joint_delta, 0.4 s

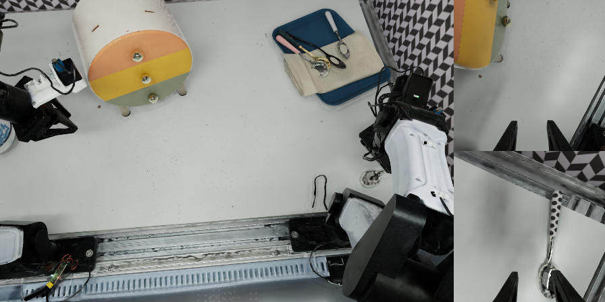R joints -29 55 28 -43 13 34, 152 -436 67, 16 -37 -91, -91 -42 1, 39. L joints -7 68 63 -69 21 52, 224 217 185, 19 -39 -90, -89 -46 1, 31. Camera -109 -67 713, 42 -3 -91, -9 -100 -1

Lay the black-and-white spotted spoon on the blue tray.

R355589549520439400499 L500500500500500500499
